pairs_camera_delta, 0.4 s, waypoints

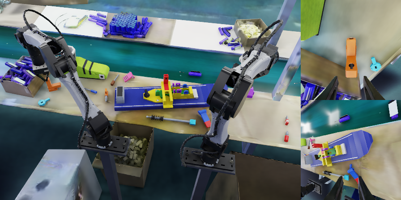R 334 -80 1123, -34 19 92, 86 45 23, 29. L -505 -115 1282, 0 67 74, 32 70 -63, 46. Camera 970, 0 -67 -74

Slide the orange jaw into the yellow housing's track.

R: position x=+0 y=-1 z=+0 rotation rx=+0.2 ry=-0.1 rz=+0.0 grip=-1 | L: position x=+5 y=+29 z=+30 rotation rx=+0.3 ry=+0.3 rz=-1.0 grip=+1
